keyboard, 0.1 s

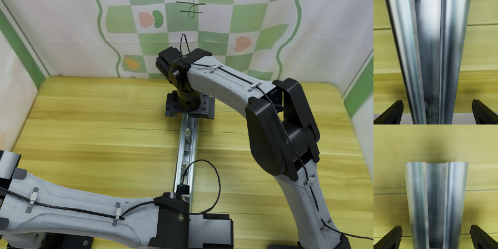R -5 660 422, 2 99 16, 100 -1 -9, 88. L -33 654 68, 1 100 0, 100 -1 -9, 88. Camera 695, -2 86 51, 100 3 0

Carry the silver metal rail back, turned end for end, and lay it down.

R> f1 x40 L> f1 x41
